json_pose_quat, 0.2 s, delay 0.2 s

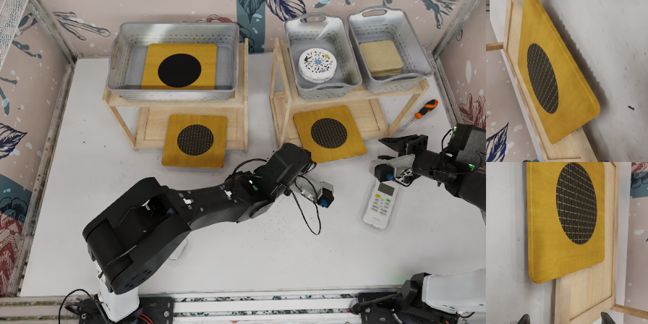R 357 -301 80, 64 52 -57, 61 10 78, 43. L 332 -98 81, 62 -55 -56, -41 38 -83, 41. Camera -23 50 808, 44 -1 -90, -2 -100 0
{"right": {"position": [0.357, -0.301, 0.080], "rotation": [0.131, 0.499, 0.731, 0.447], "gripper": 0.043}, "left": {"position": [0.332, -0.098, 0.081], "rotation": [0.197, -0.356, 0.808, -0.426], "gripper": 0.041}}

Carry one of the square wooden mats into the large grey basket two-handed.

{"right": {"position": [0.355, -0.296, 0.081], "rotation": [0.125, 0.493, 0.730, 0.457]}, "left": {"position": [0.330, -0.097, 0.074], "rotation": [0.193, -0.355, 0.812, -0.421], "gripper": 0.040}}
